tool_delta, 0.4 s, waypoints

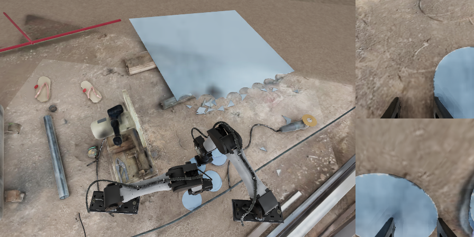R 175 1209 401, -4 100 -4, 93 5 36, 51. L 71 1209 350, -22 62 75, 97 8 22, 41. Camera 1224, 1 85 52, 100 -2 0

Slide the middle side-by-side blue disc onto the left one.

R504485482503500498499 L492513504495495495502
